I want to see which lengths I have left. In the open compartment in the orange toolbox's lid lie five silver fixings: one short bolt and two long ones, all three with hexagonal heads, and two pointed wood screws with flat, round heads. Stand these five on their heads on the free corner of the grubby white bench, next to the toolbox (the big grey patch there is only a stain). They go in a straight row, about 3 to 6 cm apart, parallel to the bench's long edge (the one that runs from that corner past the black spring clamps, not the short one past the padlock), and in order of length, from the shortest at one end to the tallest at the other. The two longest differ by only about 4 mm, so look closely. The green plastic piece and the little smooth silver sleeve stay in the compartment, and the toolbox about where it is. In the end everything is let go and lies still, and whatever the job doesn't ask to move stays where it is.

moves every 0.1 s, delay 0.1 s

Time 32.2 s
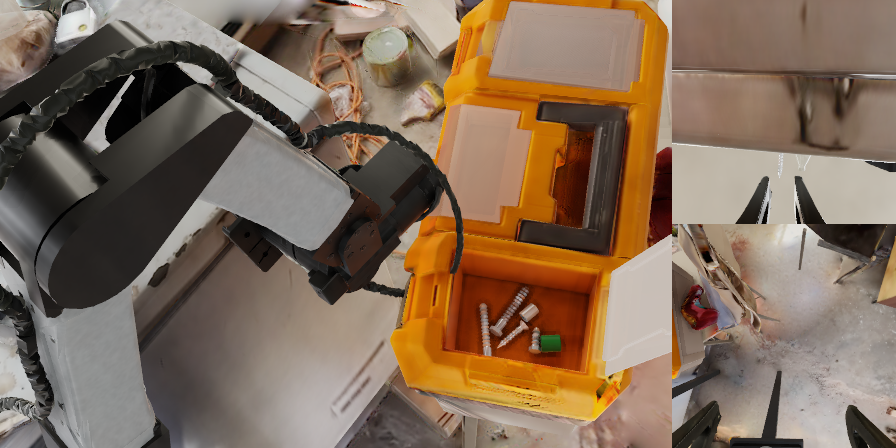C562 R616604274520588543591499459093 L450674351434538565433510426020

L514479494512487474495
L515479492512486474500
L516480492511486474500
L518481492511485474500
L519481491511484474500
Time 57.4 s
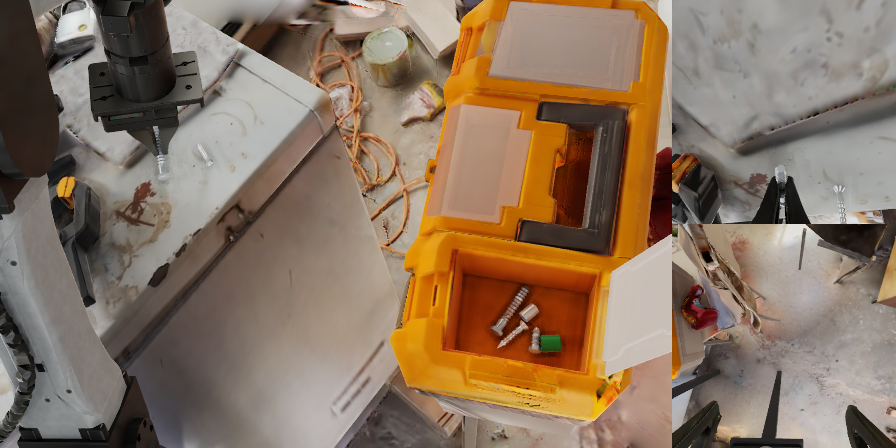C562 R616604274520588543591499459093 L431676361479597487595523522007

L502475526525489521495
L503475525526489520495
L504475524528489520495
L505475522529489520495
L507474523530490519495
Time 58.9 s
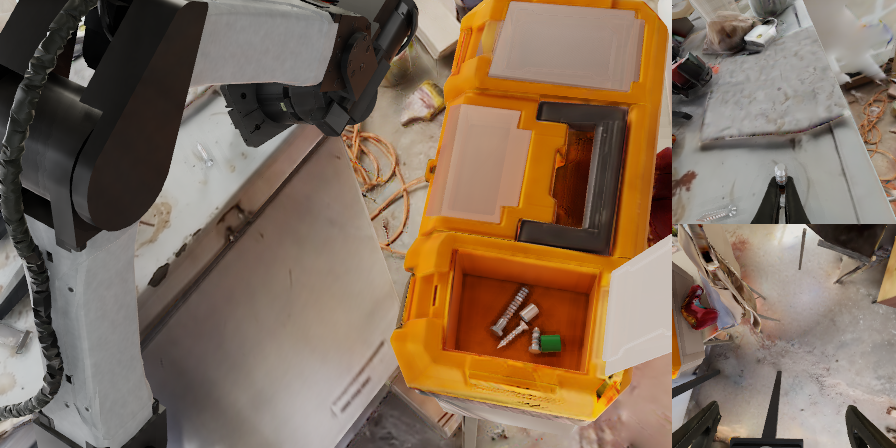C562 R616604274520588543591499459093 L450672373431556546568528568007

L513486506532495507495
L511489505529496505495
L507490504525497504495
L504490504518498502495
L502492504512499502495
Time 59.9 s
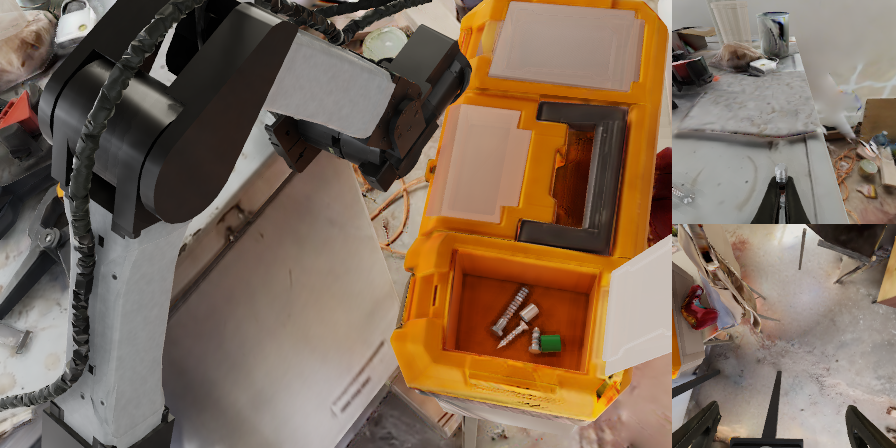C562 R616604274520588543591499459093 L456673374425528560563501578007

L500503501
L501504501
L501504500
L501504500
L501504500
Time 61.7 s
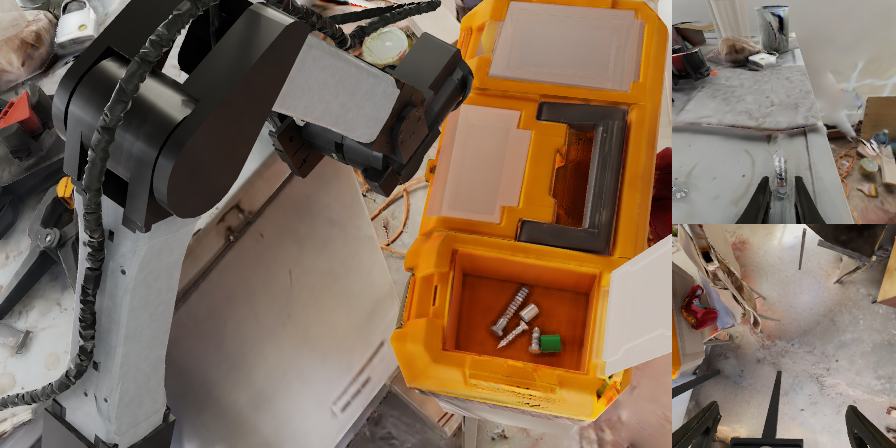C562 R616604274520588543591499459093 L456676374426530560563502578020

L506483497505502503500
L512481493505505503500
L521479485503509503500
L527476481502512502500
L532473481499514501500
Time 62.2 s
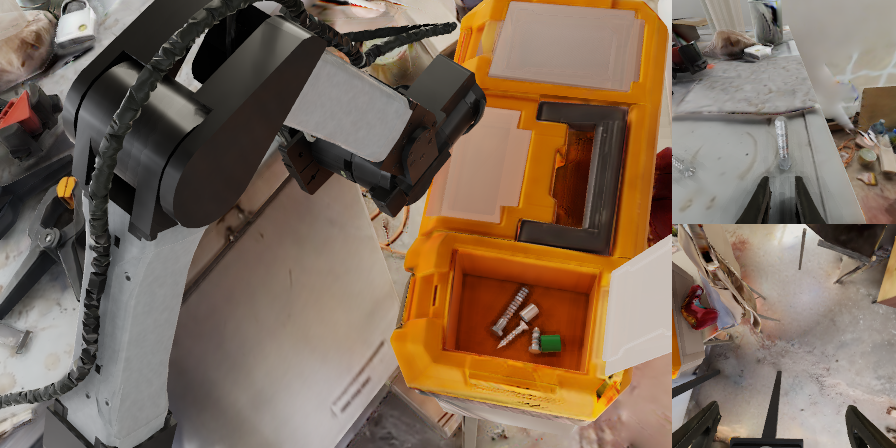C562 R616604274520588543591499459093 L460677370429531564568504573020

L532475480495515500500
L530480479489517501500
L528484476485518502500
L527487475483519502495
L527488475482519501495
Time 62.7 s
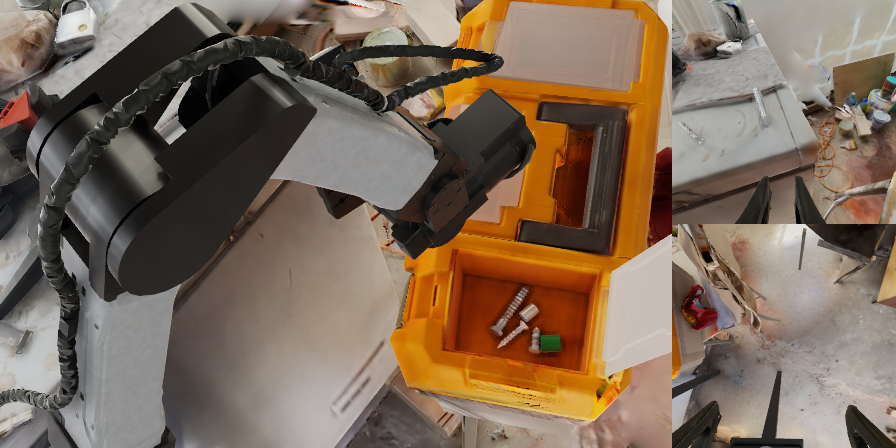C562 R616604274520588543591499459093 L474672360445539574583510556019

L526489474482520501500
L526490474482520501500
L526491472482520500500
L526492472482520499500
L525492471482521499500
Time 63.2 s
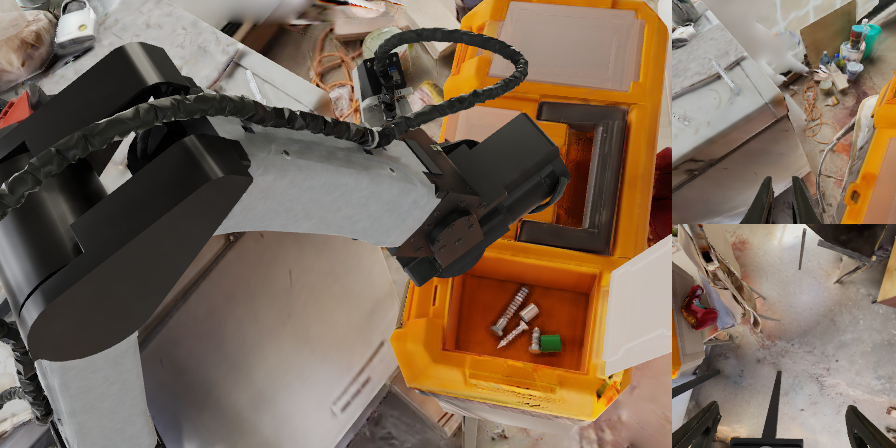C562 R616604274520588543591499459093 L485671350465557574594519529016

L524493471482521499500
L525494471482521498500
L525495472481521498500
L525495473481521497500
L527494474482521497500
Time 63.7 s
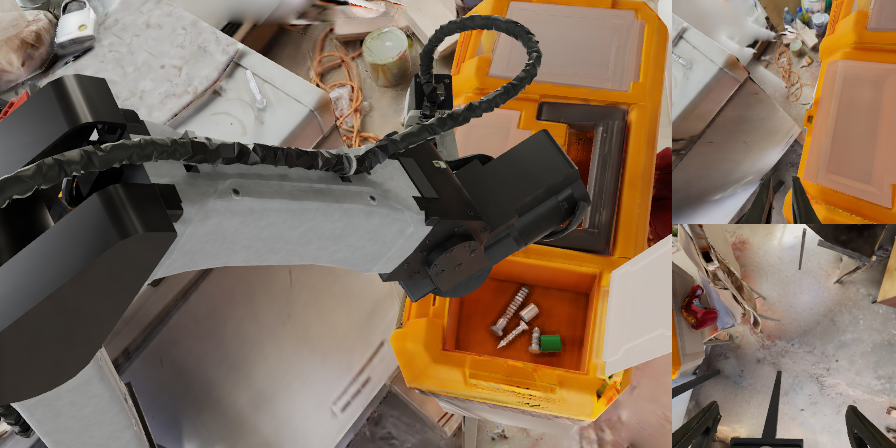C562 R616604274520588543591499459093 L494672338484576563598521499016

L529493476483521496500
L530493477483521495500
L528495478483521495500
L527496478483522495500
L526498479483522495500
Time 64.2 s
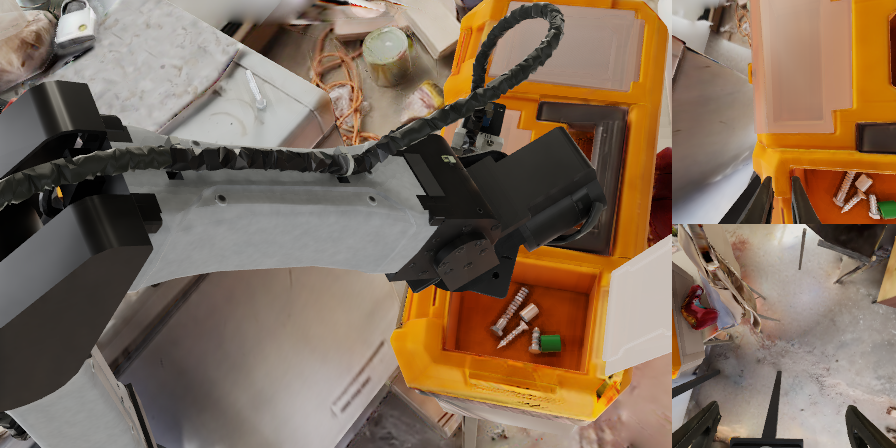C562 R616604274520588543591499459093 L503674328498590544595516472016

L525501480483523496500
L524507481484524496500
L522512482485524496500
L516509488489518496500
L515507494493513495500
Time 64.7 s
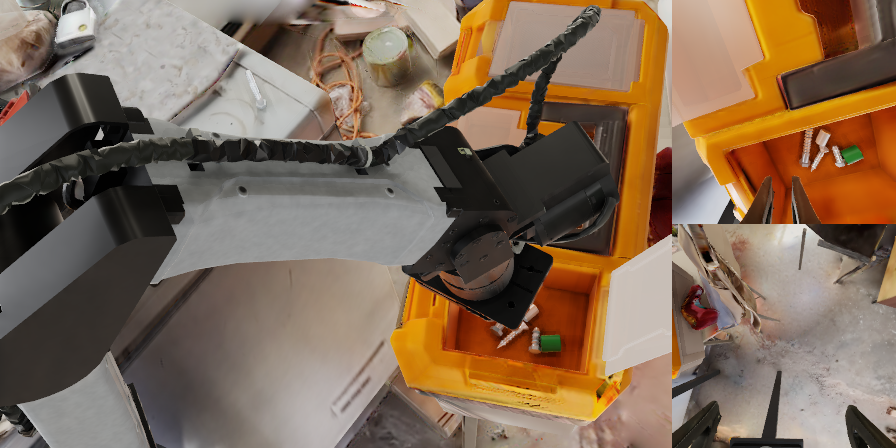C562 R616604274520588543591499459093 L509678318508598520584505445016

L513506499497509495500
L513507502499508495500
L510508503499506496500
L508507503500505496500
L507506503500505496500
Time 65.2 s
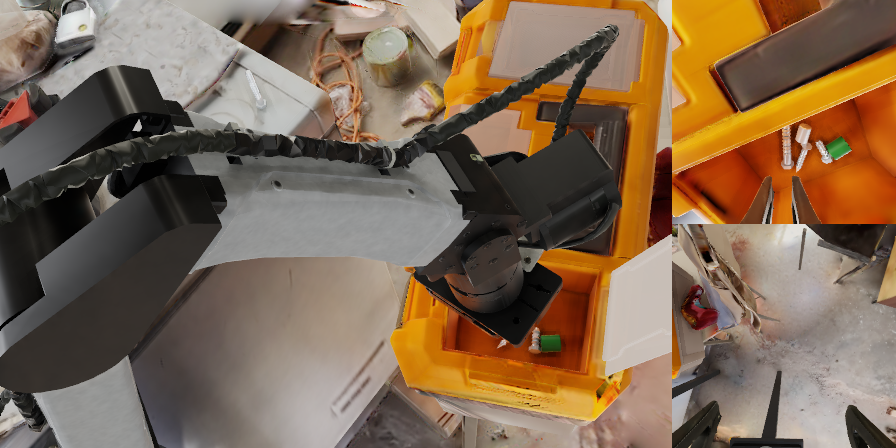C562 R616604274520588543591499459093 L512683315511599511577498437016

L506506503501504497500
L505507503500504497500
L504506503501503497500
L503503504501503497500
L502500505502502498500
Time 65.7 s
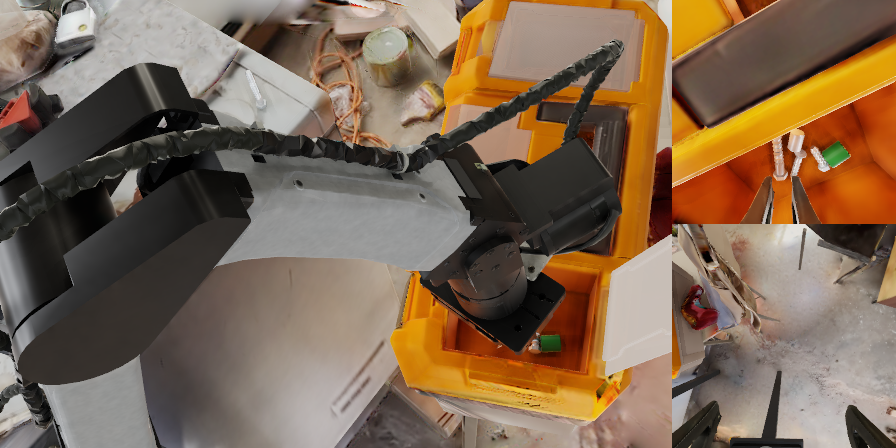C562 R616604274520588543591499459093 L513686314513599508575496434016

L503499506502501498500
L502499506
L502499506
L502498506
L501499504
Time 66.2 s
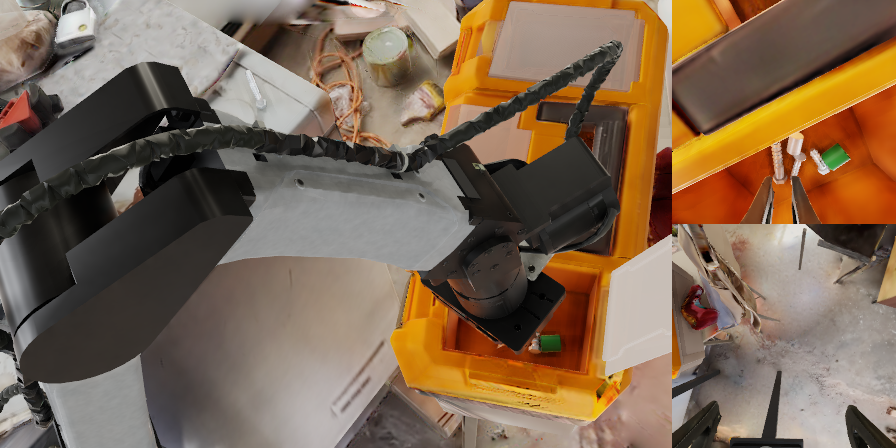C562 R616604274520588543591499459093 L513686315514599508574495433016

L500499502
hold
hold
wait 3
L500500502504500497500
L499500503507500495500
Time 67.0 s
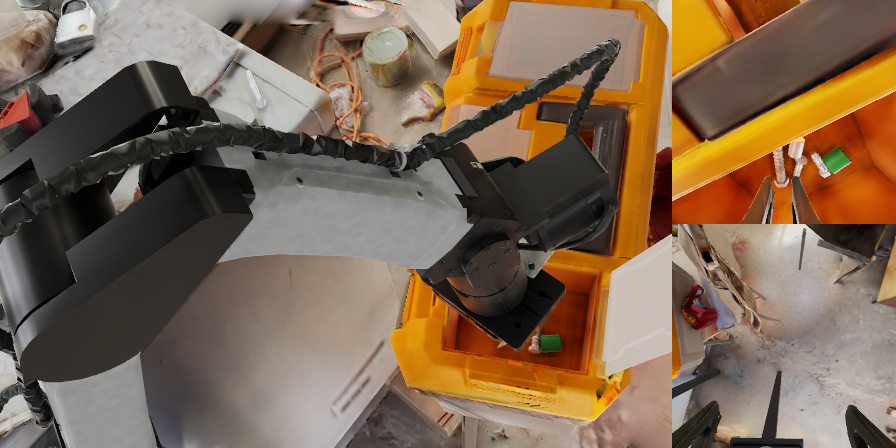C562 R616604274520588543591499459093 L513687315515599509574495432016

L500499504506500495500
L506494506506500495500
L511493507505500495500
L507497505504500496500
L505499503503500497500
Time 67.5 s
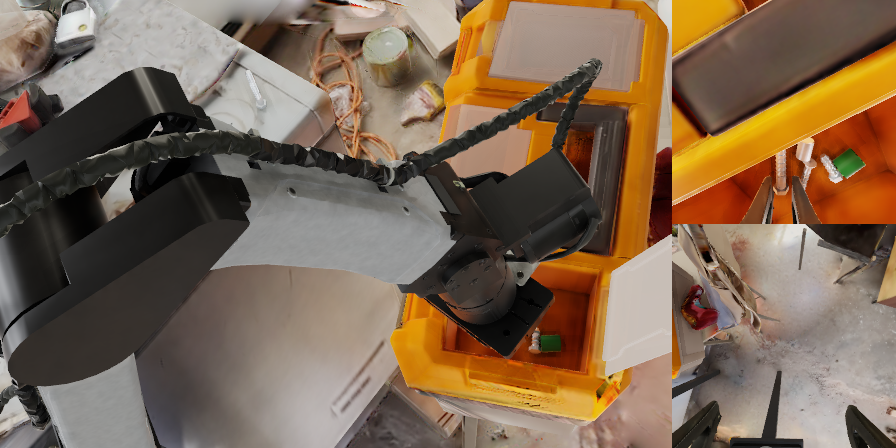C562 R616604274520588543591499459093 L512689316517598512574495432016

L504500502
L504499502
L504498502
L503498501
L502498501
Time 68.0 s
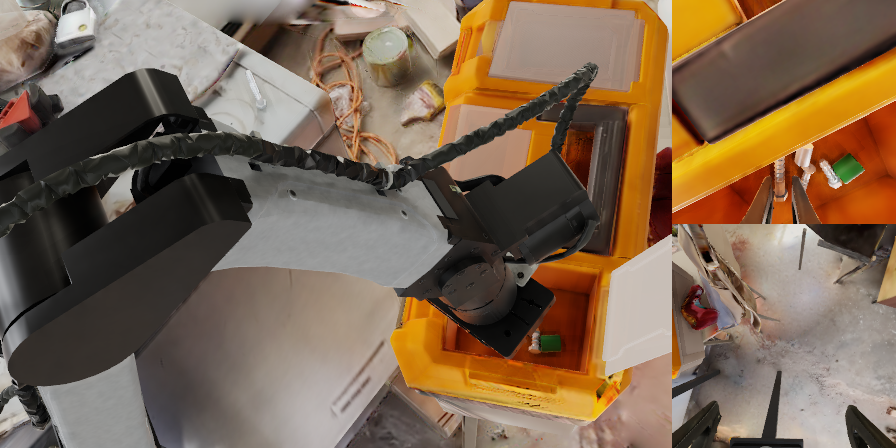C562 R616604274520588543591499459093 L512689316519597513574495432016

L502498501
L502499501
L502499500
hold
hold
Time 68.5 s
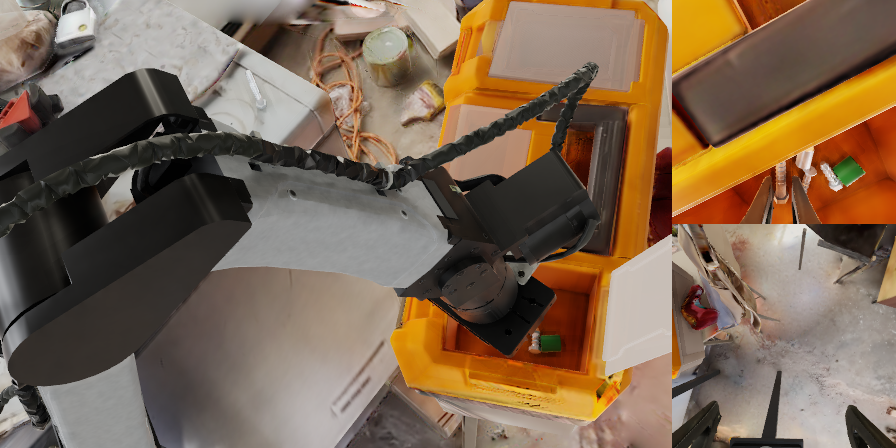C562 R616604274520588543591499459093 L513689316519597514574495433016

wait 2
L500501501
L500503501
L500505501
L500508500
L499509499
L498510499
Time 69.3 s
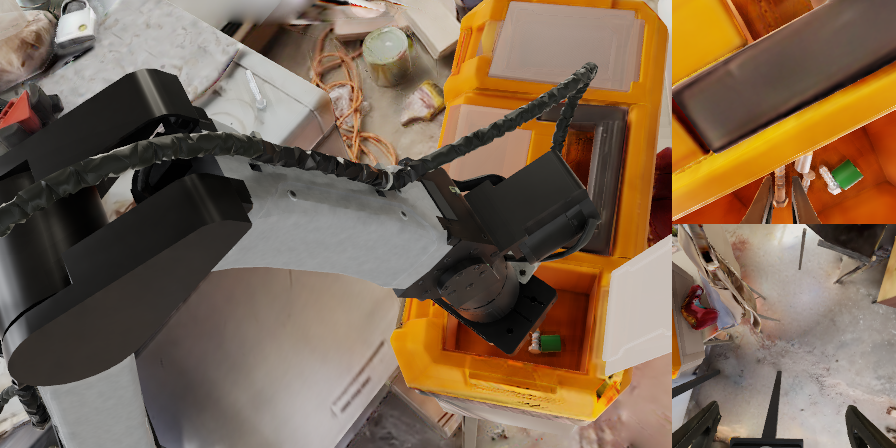C562 R616604274520588543591499459093 L513689317521597515574495433016

L497510498
L497509498
L498508497498500502493
L498508497498500502493
L498508497498500502489
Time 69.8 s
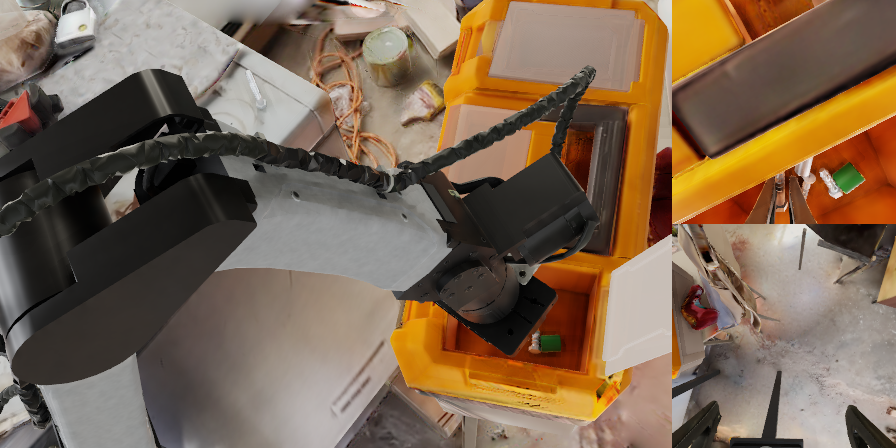C562 R616604274520588543591499459093 L513690317521597515574495433010

L499506498499500502492
L499506498499500502494
L499506498499500502494
L498506499499500502494
L498502499
L498498499
L498484498
L499470499
L500457499
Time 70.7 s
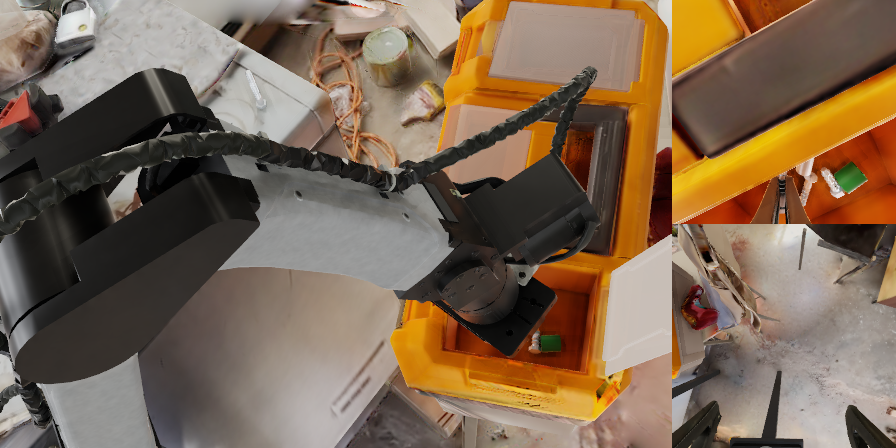C562 R616604274520588543591499459093 L513690317519597514574496433007

L503446501
L503456501
L500472499
L497487498
L498491498
